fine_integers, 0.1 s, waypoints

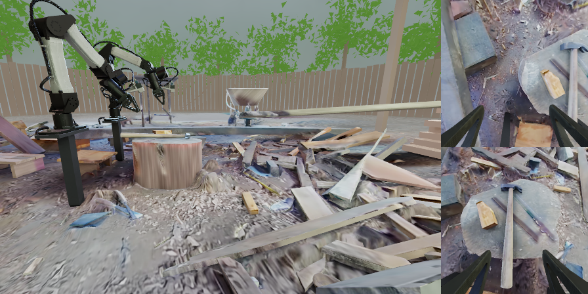R 219 -20 359, 68 10 -73, 16 -99 1, 74. L 311 266 391, 33 -1 -94, 12 -99 5, 93. Camera 523 -1158 404, 12 97 -22, 99 -12 0
21943,-2035,35873,-28664,-2410,-11423,7445,31143,26590,39086,30635,1959,5241,9279

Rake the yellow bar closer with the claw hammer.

22118,-597,32412,-28397,-1897,-12278,7368,30758,26594,39580,30621,1764,5377,9374
